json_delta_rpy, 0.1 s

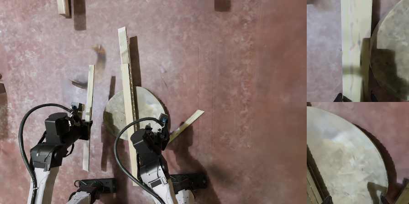R 290 -130 132, 40 2 -92, -44 -87 -21, 48. L 345 156 150, 24 -7 -97, -24 -97 1, 27. Camera 422 -251 903, -3 15 -99, -13 -98 -14

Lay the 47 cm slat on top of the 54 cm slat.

{"right": {"position": {"x": -2.2, "y": -20.1, "z": -5.4}, "rotation": {"roll": 0.4, "pitch": -1.0, "yaw": -4.6}}, "left": {"position": {"x": -12.3, "y": -25.4, "z": 1.3}, "rotation": {"roll": -0.8, "pitch": 0.3, "yaw": 1.2}, "grip": 0.11}}
